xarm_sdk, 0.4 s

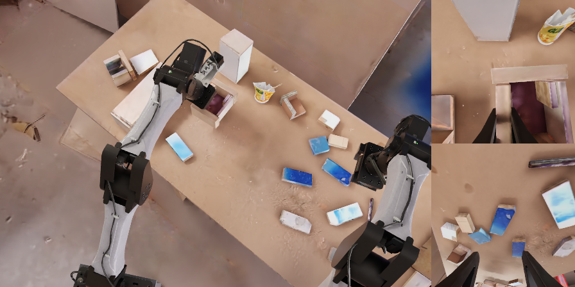R 415 -335 108, 15 18 -97, -98 13 -13, 57. L 560 104 96, 38 -24 -89, -46 -89 5, 17. Camera 56 -29 1060, 35 7 -93, 20 -98 0
right.set_servo_cartesian([415.0, -335.1, 108.3, -172.5, 11.1, -95.9])
right.set_gripper_position(526)
left.set_servo_cartesian([559.8, 103.9, 96.0, 177.0, -26.7, -25.9])
left.set_gripper_position(154)

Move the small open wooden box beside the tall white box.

right.set_servo_cartesian([426.0, -342.0, 62.8, -181.2, 14.8, -116.8])
right.set_gripper_position(519)
left.set_servo_cartesian([584.0, 116.0, 56.2, 179.9, -28.6, -21.8])
left.set_gripper_position(23)
